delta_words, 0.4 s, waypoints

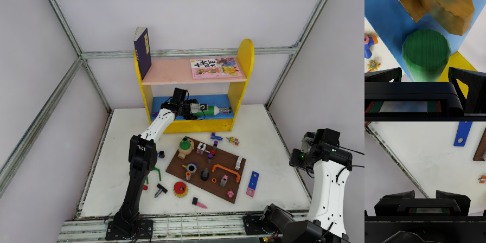R 478 661 325, 21 91 37, -89 3 45, 38. L 80 682 659, 70 56 44, -2 -61 79, 64. Camera 877, -1 76 65, 100 2 0

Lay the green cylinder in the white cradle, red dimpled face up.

R right 0 close 1 L right 22 down 14 away 12 tipaway 0 close 1
